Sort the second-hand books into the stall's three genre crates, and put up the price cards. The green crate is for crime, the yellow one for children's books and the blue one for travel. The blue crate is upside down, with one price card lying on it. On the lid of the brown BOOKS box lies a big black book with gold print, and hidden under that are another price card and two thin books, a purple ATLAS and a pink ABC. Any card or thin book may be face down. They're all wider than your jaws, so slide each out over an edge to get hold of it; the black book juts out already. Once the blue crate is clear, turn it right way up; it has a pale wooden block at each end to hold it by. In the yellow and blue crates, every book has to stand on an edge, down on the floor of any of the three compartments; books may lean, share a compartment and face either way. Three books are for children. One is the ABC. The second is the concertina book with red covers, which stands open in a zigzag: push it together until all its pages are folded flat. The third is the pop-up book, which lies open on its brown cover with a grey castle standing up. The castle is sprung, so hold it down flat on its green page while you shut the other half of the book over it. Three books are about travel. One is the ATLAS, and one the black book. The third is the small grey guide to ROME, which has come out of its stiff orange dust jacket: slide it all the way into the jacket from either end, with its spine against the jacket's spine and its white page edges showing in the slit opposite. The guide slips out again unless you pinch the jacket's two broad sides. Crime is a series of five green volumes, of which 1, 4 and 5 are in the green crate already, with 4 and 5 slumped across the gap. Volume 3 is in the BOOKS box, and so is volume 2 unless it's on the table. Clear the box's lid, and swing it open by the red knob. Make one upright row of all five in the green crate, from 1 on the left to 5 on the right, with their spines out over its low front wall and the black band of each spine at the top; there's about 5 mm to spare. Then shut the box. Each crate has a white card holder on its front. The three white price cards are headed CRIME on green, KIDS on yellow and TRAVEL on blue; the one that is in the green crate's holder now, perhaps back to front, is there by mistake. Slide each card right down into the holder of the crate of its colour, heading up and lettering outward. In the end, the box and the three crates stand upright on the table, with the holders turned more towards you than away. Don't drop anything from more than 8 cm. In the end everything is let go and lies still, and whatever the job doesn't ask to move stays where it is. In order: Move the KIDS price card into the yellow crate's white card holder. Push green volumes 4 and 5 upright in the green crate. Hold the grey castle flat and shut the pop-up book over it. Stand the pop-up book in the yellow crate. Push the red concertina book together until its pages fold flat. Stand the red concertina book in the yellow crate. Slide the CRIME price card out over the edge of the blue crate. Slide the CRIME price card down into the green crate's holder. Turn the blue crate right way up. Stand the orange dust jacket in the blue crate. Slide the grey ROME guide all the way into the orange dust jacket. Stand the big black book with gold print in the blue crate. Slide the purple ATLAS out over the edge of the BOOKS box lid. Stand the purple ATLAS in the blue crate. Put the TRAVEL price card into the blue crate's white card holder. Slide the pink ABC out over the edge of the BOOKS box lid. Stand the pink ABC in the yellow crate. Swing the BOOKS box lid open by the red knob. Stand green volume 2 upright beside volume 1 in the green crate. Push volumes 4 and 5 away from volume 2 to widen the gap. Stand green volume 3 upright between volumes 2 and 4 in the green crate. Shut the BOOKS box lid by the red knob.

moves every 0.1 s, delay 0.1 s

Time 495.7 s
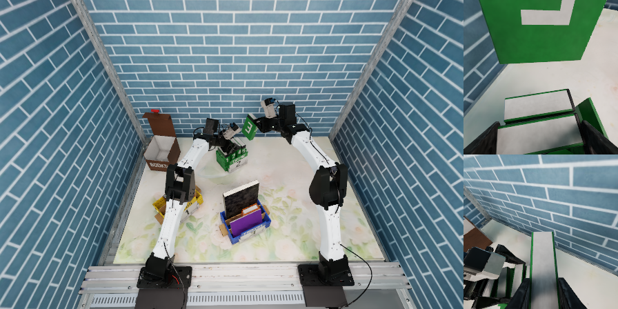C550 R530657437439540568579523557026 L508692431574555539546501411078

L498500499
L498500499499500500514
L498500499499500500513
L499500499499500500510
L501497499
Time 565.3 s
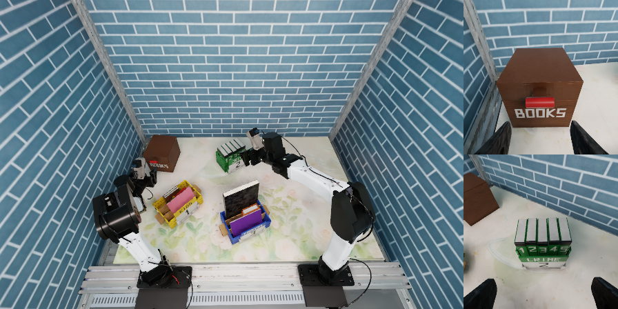C550 R519668399449550570582503557090 L403692391512517598599500488059

done
